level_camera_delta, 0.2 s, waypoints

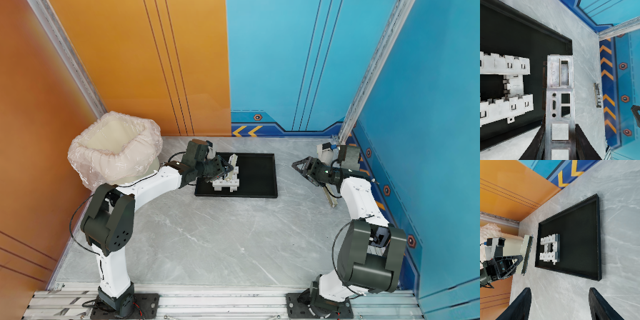R 215 674 522, -62 51 60, 65 76 3, 58. L -47 726 561, 68 59 45, 68 -73 -6, 27. Camera 871, 0 77 64, 100 0 0

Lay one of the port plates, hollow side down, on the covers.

R528525488492494487501 L497517503500497519490
